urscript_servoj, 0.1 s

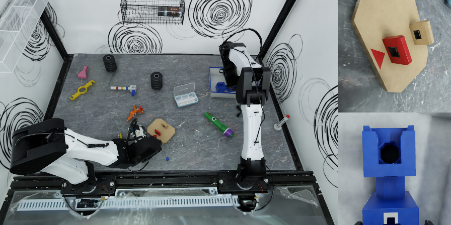R joints 1 145 127 -73 22 87, 489 -354 43, 1 -38 -92, -100 -7 2, 57. L joints -73 79 21 8 -25 -93, 155 42 47, 57 -44 -70, 28 -70 66, 34. Camera -196 20 860, 53 -4 -85, -3 -100 3
servoj([0.0225, 2.5251, 2.2252, -1.2743, 0.3904, 1.5261]) # right
rq_move(100) # right
servoj([-1.2703, 1.3740, 0.3699, 0.1383, -0.4314, -1.6177]) # left
rq_move(163) # left

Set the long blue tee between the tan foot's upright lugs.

servoj([0.0233, 2.5074, 2.2151, -1.2638, 0.3930, 1.5200]) # right
